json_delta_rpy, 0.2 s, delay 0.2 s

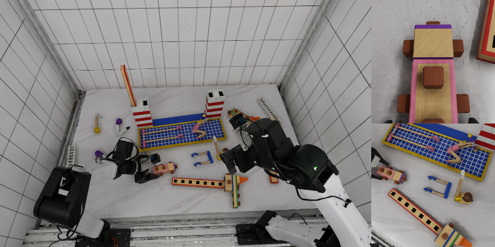R 198 -164 333, 56 34 -76, 50 -86 -1, 94. L 263 118 19, 14 -70 -70, -98 -19 -1, 58. Camera -99 -2 933, 55 -2 -83, -4 -100 0

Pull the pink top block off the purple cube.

{"left": {"position": {"x": -0.5, "y": -0.5, "z": -0.5}, "rotation": {"roll": 0.0, "pitch": -0.2, "yaw": 0.0}, "grip": 0.00}}
